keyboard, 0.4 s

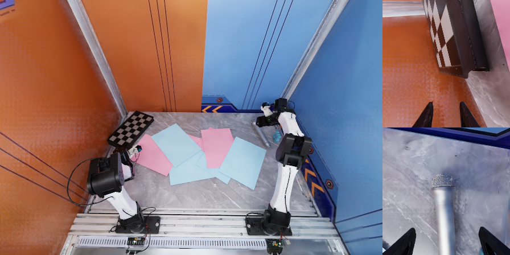R 477 775 713, -7 85 52, 99 -2 17, 77. L -432 805 516, -57 35 75, 14 93 -33, 33. Camera 873, 0 76 65, 100 0 0

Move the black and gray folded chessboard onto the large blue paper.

R> r2 x1 L> d1 s1 x1
